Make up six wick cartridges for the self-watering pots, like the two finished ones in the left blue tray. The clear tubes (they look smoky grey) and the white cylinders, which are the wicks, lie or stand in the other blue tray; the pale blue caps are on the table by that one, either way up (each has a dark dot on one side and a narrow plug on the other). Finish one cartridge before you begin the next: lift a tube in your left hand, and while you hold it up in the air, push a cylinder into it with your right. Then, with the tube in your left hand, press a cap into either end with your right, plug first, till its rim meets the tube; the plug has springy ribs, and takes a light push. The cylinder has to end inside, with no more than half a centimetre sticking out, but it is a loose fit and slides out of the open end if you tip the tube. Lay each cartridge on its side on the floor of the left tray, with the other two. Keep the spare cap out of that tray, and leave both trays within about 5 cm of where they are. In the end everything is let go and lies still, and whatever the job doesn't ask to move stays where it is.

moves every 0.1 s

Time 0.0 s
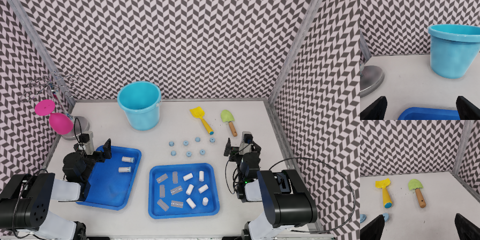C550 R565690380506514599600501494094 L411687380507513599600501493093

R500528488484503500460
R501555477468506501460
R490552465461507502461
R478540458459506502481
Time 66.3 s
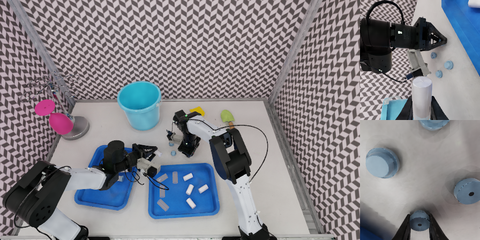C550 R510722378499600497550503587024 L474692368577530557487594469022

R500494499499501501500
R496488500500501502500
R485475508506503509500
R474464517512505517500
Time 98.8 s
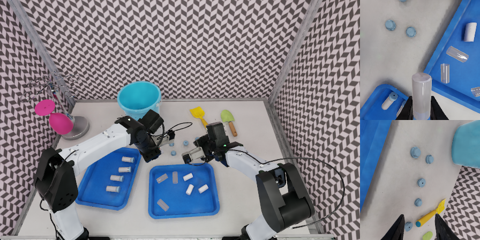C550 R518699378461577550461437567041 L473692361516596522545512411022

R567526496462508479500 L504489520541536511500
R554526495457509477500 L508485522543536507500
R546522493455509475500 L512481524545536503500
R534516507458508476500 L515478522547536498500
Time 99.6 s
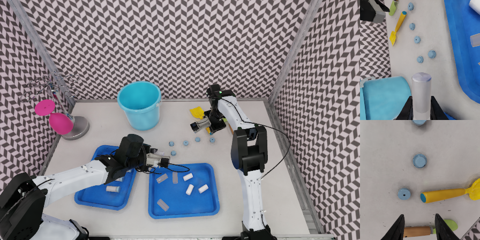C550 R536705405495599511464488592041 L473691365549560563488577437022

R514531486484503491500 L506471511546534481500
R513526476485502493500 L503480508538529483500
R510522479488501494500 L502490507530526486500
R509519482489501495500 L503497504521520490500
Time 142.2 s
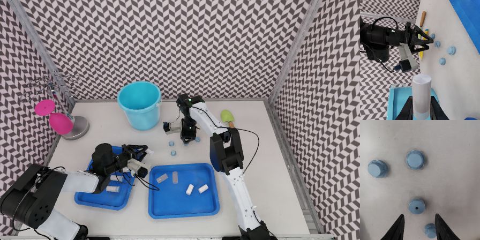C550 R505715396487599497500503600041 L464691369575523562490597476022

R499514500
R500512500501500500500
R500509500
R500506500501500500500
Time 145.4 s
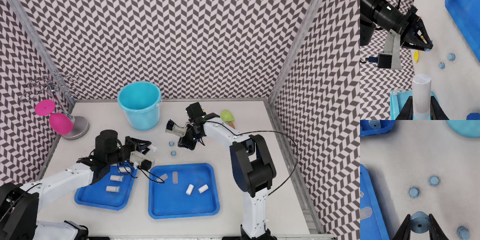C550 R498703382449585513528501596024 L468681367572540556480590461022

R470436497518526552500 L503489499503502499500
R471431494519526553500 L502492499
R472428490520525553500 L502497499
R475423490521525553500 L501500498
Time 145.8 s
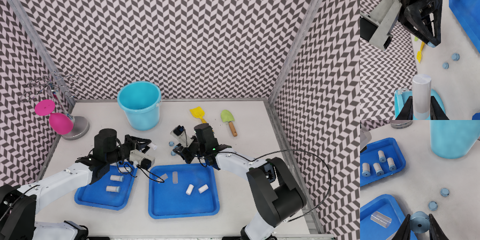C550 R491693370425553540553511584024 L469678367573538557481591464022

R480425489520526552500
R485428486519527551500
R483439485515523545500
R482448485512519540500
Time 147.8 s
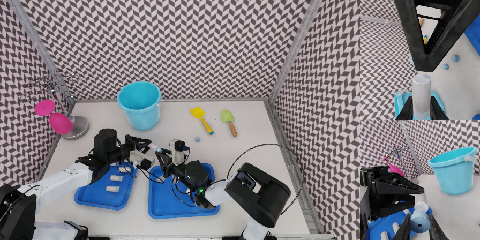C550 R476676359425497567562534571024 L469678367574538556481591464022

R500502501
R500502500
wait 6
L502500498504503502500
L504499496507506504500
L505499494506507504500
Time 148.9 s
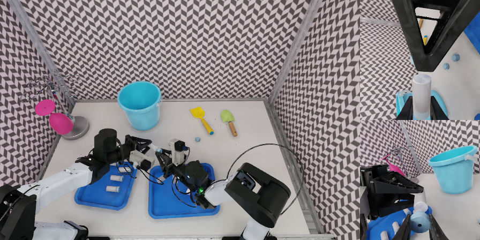C550 R476677359425498567562534571024 L469678367574538556478592467022

L507499493505506502500
L509499492503506501500
L510500492502505501500
L509500493508506505500
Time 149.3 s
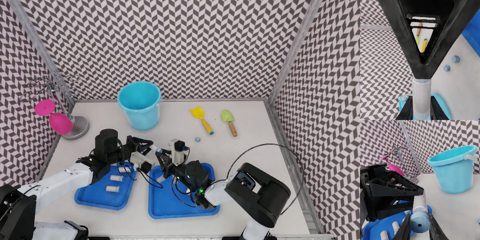C550 R476677359425498567562534571024 L471678365576537553475592471022

L508501495514508510500
L505500496506504504500
L503500497495500497500
L503500496486497490500
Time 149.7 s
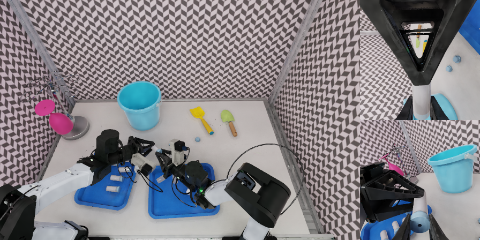C550 R476677359425498567562534570024 L472677364577537553472593476022

R500498500 L502499495480495486500
R500498500 L504500495490499493500
L506500495502503501500
L507501493503503501500
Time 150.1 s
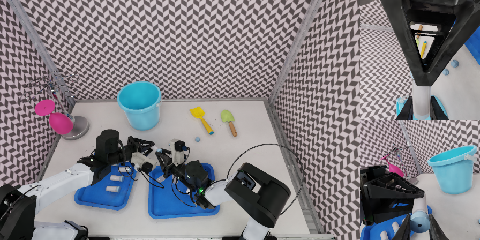C550 R476677359426498567562534571024 L472678364577537552477592468022

L508501492501501499500
L507501492498498497500
L508502490496497496500
L508502491496499496500
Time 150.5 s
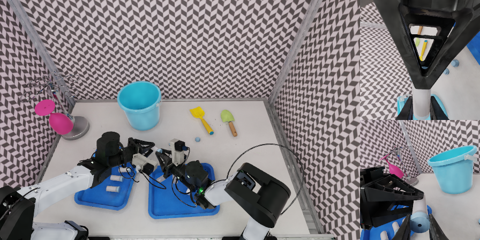C550 R477677359426498567562534571024 L473678363575536555479592467022

L508501492497501497500
L507501493498502498500
L507501493498502498500
L507501493498502498500
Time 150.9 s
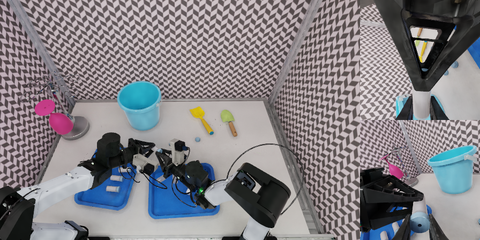C550 R477677359426498567562534570024 L473678363575536555481592466022

L507501493498502499500
L507501494499503499500
L506501494499503499500
L506500493499504499500
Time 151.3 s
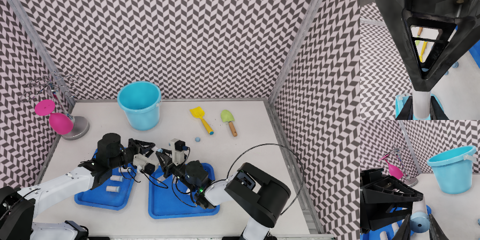C550 R477677359426498567562534570024 L473678363574536556481592466022

L506500494499504499500
L506500494499504499500
L506500494499504499500
L505500494499503499500
L505500494499503499500
L505500494499503499500
L505500494499504499500
L505500494499504500500
L505500494499504500500
L505500494499504499500
R500500500500500500523 L505500494499504499500
R500500500500500500523 L505500494499504500500
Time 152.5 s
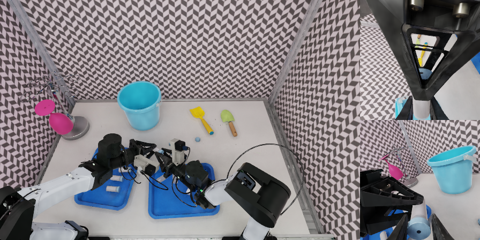C550 R477677359426498567562534570039 L476678360578535552481592466022

R500500500500500500514 L501501498
L488502512501494502500
L488502512501493502500
L489501512501494502500
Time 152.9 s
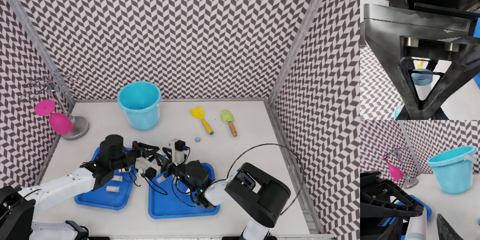C550 R477677359426498567562534570046 L477678358580535549481592465022

L491501510501494502500
L494501508501495501500
L497500506501497501500
L498499504
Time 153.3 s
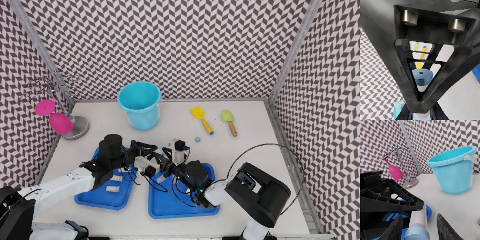C550 R477677359426498567562534570046 L475678360578536552481592465022

L499499503
L500499502
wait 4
R506500495 L499499502
R512501489500500499500 L497499503501502500500
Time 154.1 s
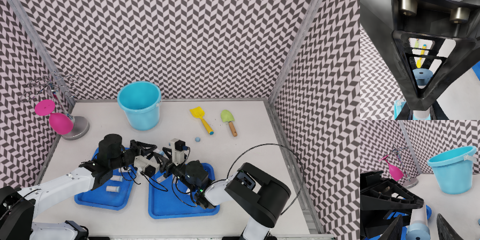C550 R477677359426498567562534570046 L474678361577536553481592465022

R521501482499501498500 L491505506498501501500
R526501477 L487511507495501502500
R525514482494503495500 L483522496488500506500
R522529489488506491500 L481530483482500509500
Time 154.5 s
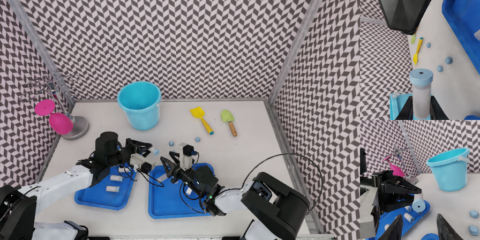C550 R484676353426499568563535569046 L469682364573542554479589459022

R525545489479511486489 L470532466475497513500
R531553484473515483489 L457529456471495516500
R534550478468519483494 L443524451469491518500
R535548477465522482500 L435525450466489521500
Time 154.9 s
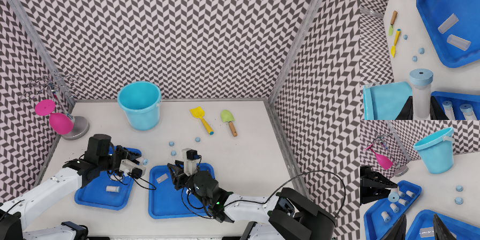C550 R491683347435521573573542554036 L455688355562563547472574438022

R534548478462523480500 L431530447464488523500
R533545480461524480500 L430533444462487524500
R534545479460525479500 L430534444461487523500
R535546477460525478500 L430531445462487523500
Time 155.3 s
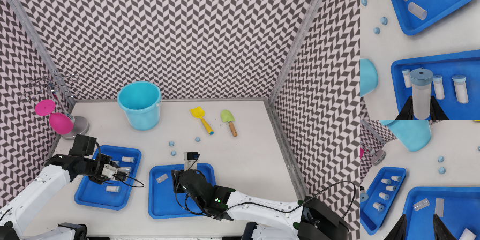C550 R495690341452553570586546523036 L433695344539586532473544414022

R535546475460525477500 L434530451464487520500
R536545474459524476500 L439530454466488518500
R535541474460523477500 L454528460471491513500
R532537474460523479500 L466525465476494510500
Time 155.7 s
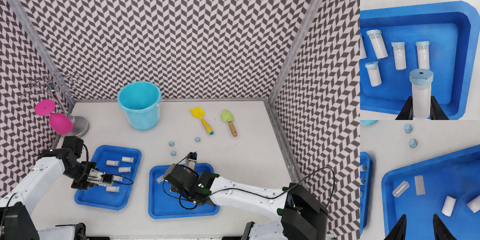C550 R500699336477583551594533489036 L414703336520597511483514402022

R529535478463522481500 L482518473483498505500
R525534481466520483500 L492515476487500503500
R522532484472516485500 L499510479490501501500
R519529486478512488500 L501508480491501500500
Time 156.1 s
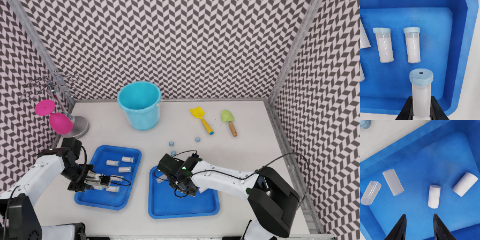C550 R503708334496596527592514464036 L410706334516599505485508401022

R516522487485508490500 L502507481491501499500
R514516488490505492500 L503506482491501499500
R512510490493502494500 L503506482492501499500
R510506492495501495500 L503506482492501499500
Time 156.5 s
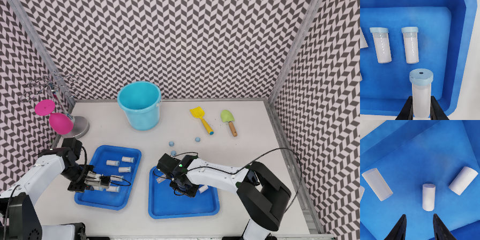C550 R505712332500598520591508459036 L410707333516599503485506401022

R511506493496501495500 L503505483493501499500
R511505493496501494500 L502503488495501499500
R511505494496501494500 L502501493497501499500
R511505494496501494500 L501500497
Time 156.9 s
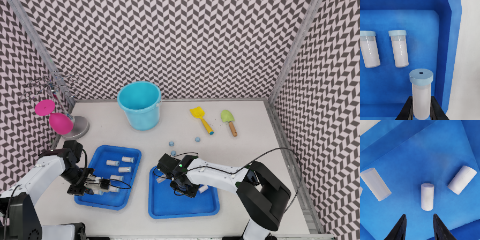C550 R505713332501598519591507458036 L411707329516599498484501401022

R509505495497501495500
R506503496498500497500
R504501498
R502500499
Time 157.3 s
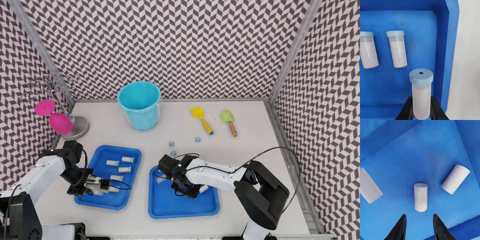C550 R507713331505599516590503457036 L411707329516599497484500401022

hold
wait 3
R498502502501500501500 L500502504502499500500
R496504504502500502500 L500505507503499500500
R496510504 L500510507503499500500
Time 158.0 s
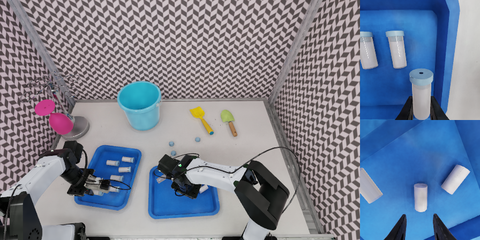C550 R507714331504599517590504457036 L411708329516599497483500401022

R497516504 L500515507503499500500
R501521501 L500517506503499500500
R503523500500500499500 L500518507504499500500
R503518500 L500517507503499500500
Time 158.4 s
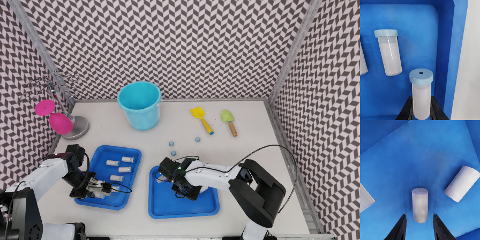C550 R507719331505599516590503457036 L411714328516599496483499401022

R502514501500500500500 L501517505
R501508502 L501514505502499500500
R500505502 L501510504
R500504500 L500505506
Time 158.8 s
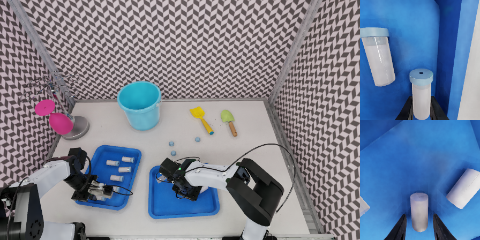C550 R508721331505599516590503456036 L411718327516599496483498401022

R500504499 L500502506
R500504499 L501501506
R501504499 L501501505
R500502499 L501500505
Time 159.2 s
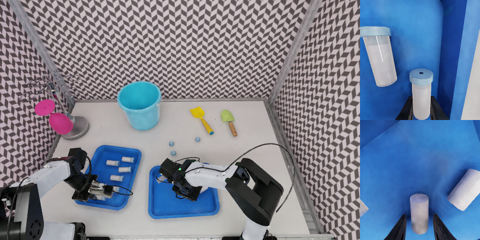C550 R508721331505599516590503457036 L411719328516599497484500401022

L500500503
L500500502
hold
hold
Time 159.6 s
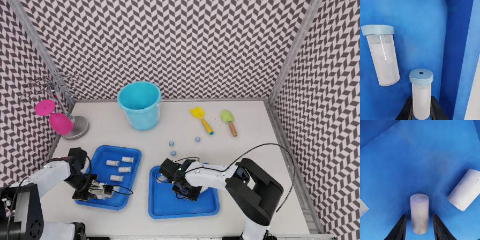C550 R508721331505599516590503457036 L411719328516599498484501401022

hold
hold
R501501500500500499478 L500500500499500500520
R501501500500500499478 L500500500500501500520
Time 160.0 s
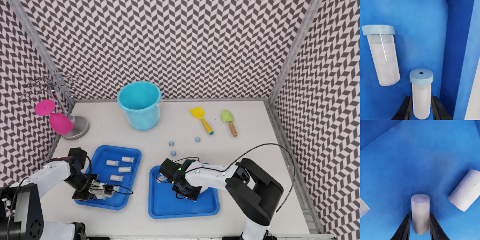C550 R507721331504599517590503457021 L411719328516599498485501401035

R501501499500500499488 L500500500500500500513
R502501499
R504501498499500498500
R506501497498500497500
R508495497498499496500 L500500499499500500500
R510490496498498495500 L500499498
R508478501502493494500 L501497495497500500500
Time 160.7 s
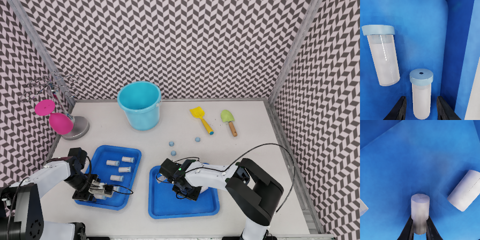C550 R508721331506599516591501458016 L411719328516599498485501401041

R506467507506488493500 L501495491495500499500
R501459514514479493500 L501486492495498500500
R496454521520472494500 L500478495497497500500
R496458520523465491500 L504470503500490501500
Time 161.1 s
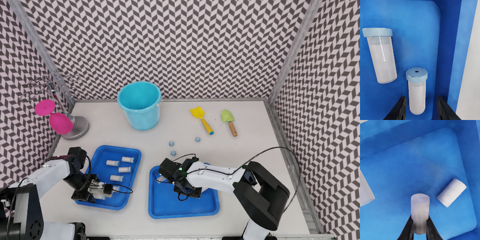C550 R510714333509596526597497477016 L411716327517598495487498401041

R498464519524462488500 L507465511503484502500
R500470517525460486500 L523468519506477502500
R500471517526459486500 L536472524508473503500
R497469518527458488500 L554482523508470502500
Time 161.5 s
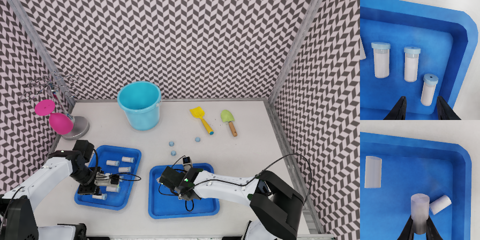C550 R512710335509590543598485511016 L418708331516599502499502400041

R493467520528458489500 L563489525510468503500
R490466519528457489500 L568493528511465503500
R488465518528457489500 L569496531512463503500
R488465516527456490500 L570496534513463503500
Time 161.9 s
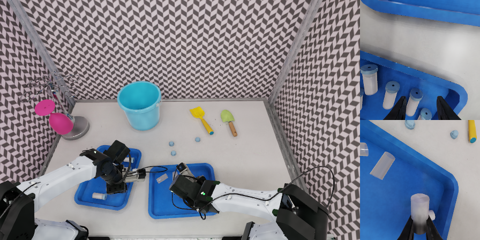C550 R515705338495578563579464550016 L444708334509599509522507403041

R487464514527456491500 L572495535514464502500
R486465512527455491500 L570495535514468500500
R485466510527454492500 L567496534515472499500
R483467508526452492500 L554499529513478499500
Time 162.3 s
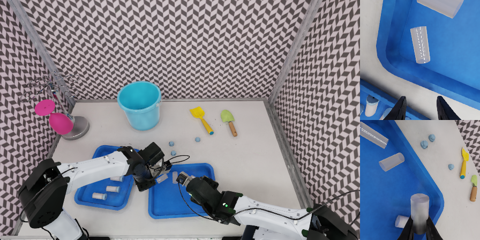C550 R517702339476567571546444569016 L467710340503598517544515411041

R481466505526450493500 L545502525511483499500
R481463505527451495500 L526503520509488500500
R483463504528453495500 L513502516508492500500
R488464506526460497500 L506499513507495500500
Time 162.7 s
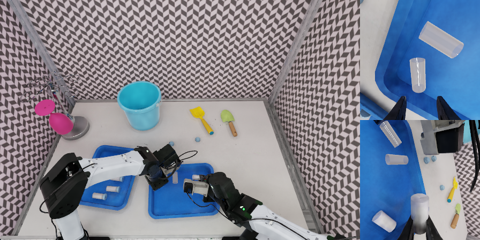C550 R519698342456558569513428569016 L475712342500598521552517417041

R492465508524466497500 L505496512507497500500
R492468507520474500500 L504496511507498500500
R491470505516480501500 L504496511506498500500
R487474501513485503500 L504496511506499501500
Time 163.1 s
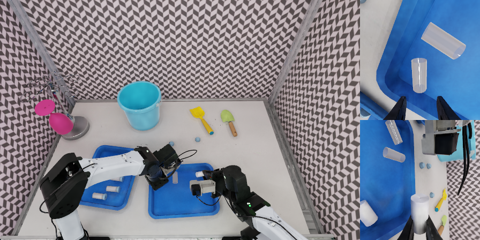C550 R521695345447553566496421561016 L475712343500598521554518418041

R487475500510489504500 L504496510506499501500
R488475501509493505500 L504496509505499500500
R490476503508495506500 L504496507504499499500
R491477504507496506500 L502497505
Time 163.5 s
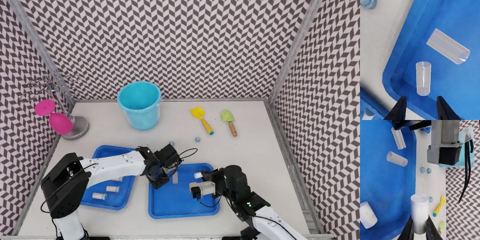C550 R519695344443552564492420559016 L475712345499597525554522419041

R492477504507497506500 L502498503
R493479504506498505500
R495483504505499504500
R497487503503499503500
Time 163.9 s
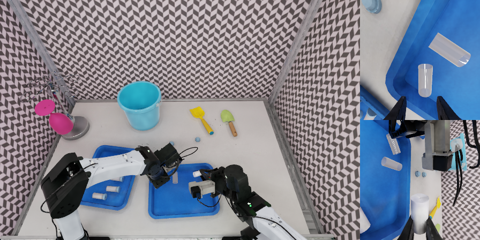C550 R517691345440548564494417555016 L476711346500596527555523419041

R498491503
R499495502
hold
hold
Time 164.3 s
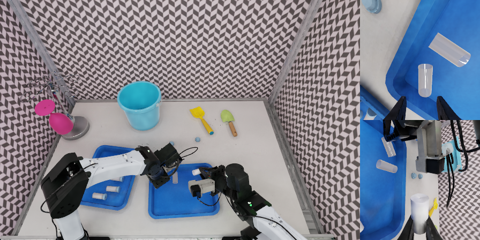C550 R517689345439545565494416554016 L476711346499596527555523419041

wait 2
L501502501500501500500
L504504502501501499500
L504509503
L503514502
L500518501
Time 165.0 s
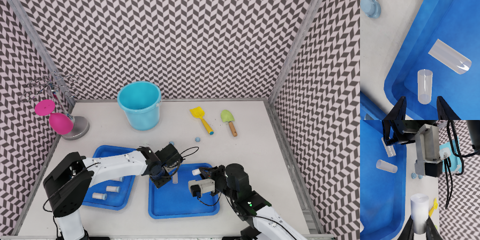C550 R517689345439545565494416554016 L477713347501596528555523420041

L497520498499501501500
L495518497
L495515497498501502500
L496511497
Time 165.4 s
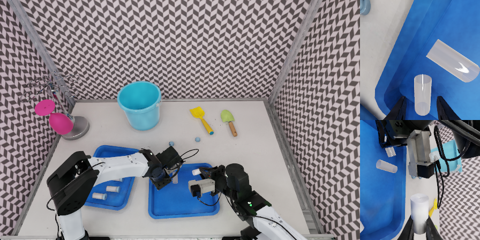C550 R517689345439545565495416554016 L477717347500596527555523419041

L496508497
L495506497
L495505497
L495505497
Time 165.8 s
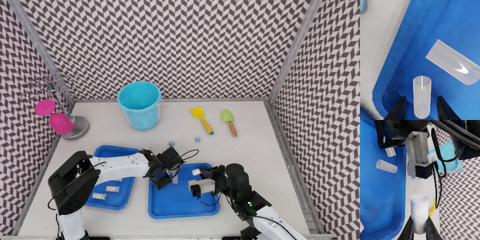C550 R517689345439545565495416554016 L477718346500596527555523419041

L495504497
L497502498
hold
hold
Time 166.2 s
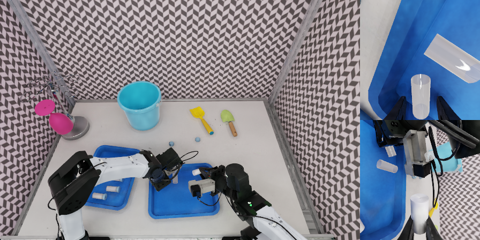C550 R517689345439546565495416554016 L476719346499596526554522419041

hold
L500500499500500500475
L500500500500500500475
L500500500500499500487
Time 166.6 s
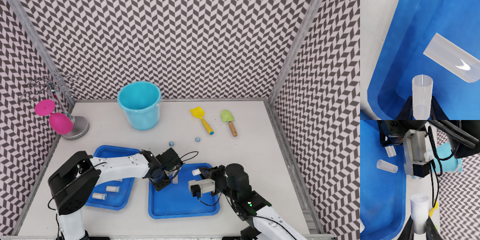C550 R517689345439546565495416554016 L476719346499597526554522419023

L500499500500499500495
L500499500500500500495
L500499501500500500495
L498500499500500501505
L496500497499500502500
L495496493497500502500
L493491490495500503500
